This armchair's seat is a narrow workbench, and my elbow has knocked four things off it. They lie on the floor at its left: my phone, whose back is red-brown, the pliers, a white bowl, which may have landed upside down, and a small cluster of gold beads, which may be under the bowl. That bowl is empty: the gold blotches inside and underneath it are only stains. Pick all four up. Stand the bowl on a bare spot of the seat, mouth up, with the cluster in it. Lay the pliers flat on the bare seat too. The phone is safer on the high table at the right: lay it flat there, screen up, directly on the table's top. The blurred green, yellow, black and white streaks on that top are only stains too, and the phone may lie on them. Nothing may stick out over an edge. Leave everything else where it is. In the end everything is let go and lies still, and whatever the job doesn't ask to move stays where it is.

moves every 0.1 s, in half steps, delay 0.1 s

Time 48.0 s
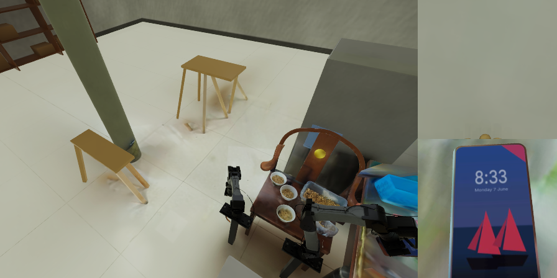C542 R700727333570572501494507400091 L553921508507599514596497473056

R492484504498496493500 L501506508
R492484504496496495500 L501508508
R494490501495496496500 L502502511
R497496498493496500500 L502496514506496499500
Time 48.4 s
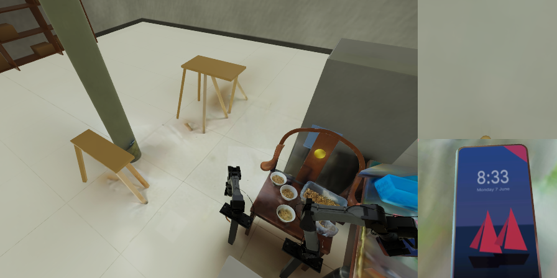C542 R699726333570571502495507400091 L553921509507599514596497473056

R497496498493498500500 L502496514506496499500
R497496498494498498500 L501498513504496498500
R497496498 L501498513504496498500
R497496498 L501498513506496499500
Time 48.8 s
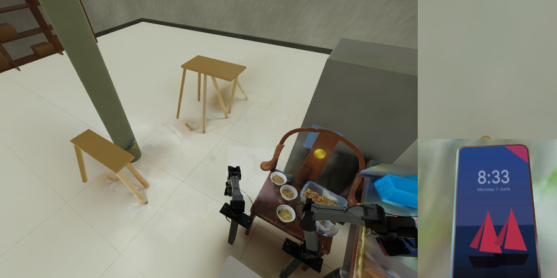C542 R699726333570571502496507400091 L553921509507599514596497473056

R497496498 L501498513506496499500
R497496498 L501498513504496498500
R497496498 L502498511504496498500
R497496498 L501498513506496499500
R496496499 L501498513506496499500
R496496499 L501498513504496498500
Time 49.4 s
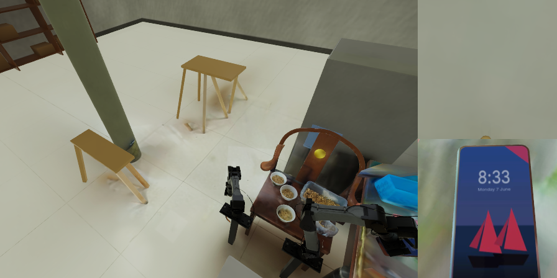C542 R699726333570571502497506400091 L553921509507599514596497473056

R497498498 L502498511504496498500
L501498513506496499500
L501498513506496499500
L501498513504496498500
L501498513504496498460
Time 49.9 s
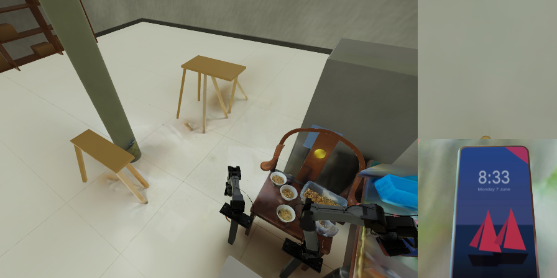C542 R699726333571571501497505400091 L553921509507599514596497473056

L501498513506496499460
L501498513506496499471
L502498511504496498483
L502498511504496498483
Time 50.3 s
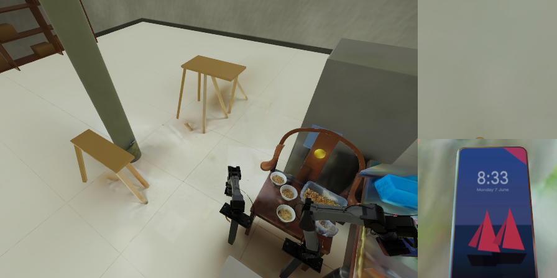C542 R699726333571571501497504400091 L552921509507599514596497473023

L503498512504496498483
L502498511504496498490
L503498512504496498490
L503498512504496498490
L502498511504496498490
L503498512504496498490
L502498511504496498490
L503498512504496498490
L503498512504496498490
L503498512504496498490
L502498511504496498490
L503498512504496498490
L502498511
L502498511
L503482510503502500490
L501468508500506500490
L502444504500510500490
L502420507500512500490
L511386513506514499490
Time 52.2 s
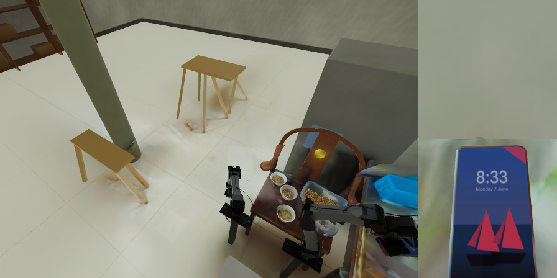C542 R699726333571571501496504400091 L552920503507599509596496472023

L516362519511516498490
L521344505511520498490
L525342486507522498490
L523338469503524500490
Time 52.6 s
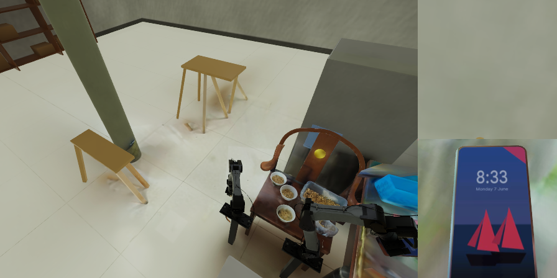C542 R699726333571571501496504400091 L553902497507600507594496466023

L517336463501526498490
L510332465503526502490
L504332468505526504490
L504336464506524505490
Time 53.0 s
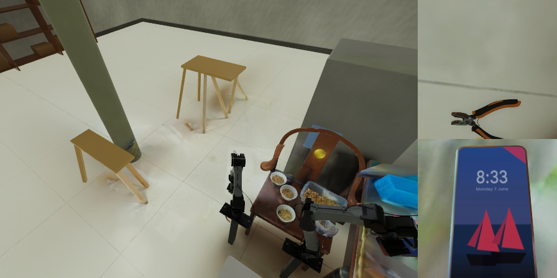C542 R699726333571571501496504400091 L555877487506600502589495456023

L504340458508524503490
L505346449508526503490
L507350443509526504490
L510360435509528504490
